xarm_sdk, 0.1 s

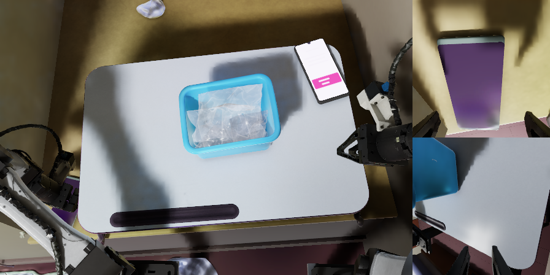R 237 -201 98, 16 56 -81, 10 -83 -55, 27. L 222 494 -233, 1 0 -100, -26 -96 0, 93. Camera -37 -19 862, 37 10 -92, 3 -99 -10
right.set_servo_cartesian([237.4, -200.9, 98.2, -145.8, -11.1, -0.4])
right.set_gripper_position(248)
left.set_servo_cartesian([222.4, 494.1, -233.1, 179.9, -0.5, -15.2])
left.set_gripper_position(846)

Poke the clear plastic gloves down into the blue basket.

right.set_servo_cartesian([237.1, -200.8, 98.2, -145.8, -11.1, -0.4])
right.set_gripper_position(251)
left.set_servo_cartesian([219.9, 494.1, -230.1, 179.6, 0.2, -15.2])
left.set_gripper_position(850)
